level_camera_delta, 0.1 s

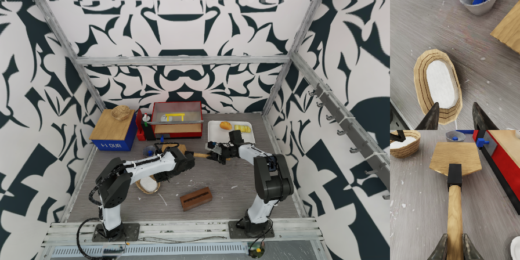R 77 798 463, -80 57 16, 14 -8 99, 19. L -183 794 351, -54 81 21, 77 38 51, 41. Camera 884, 0 78 63, 100 0 0

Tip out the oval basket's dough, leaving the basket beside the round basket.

R496497493492498508481 L506506499502498504501
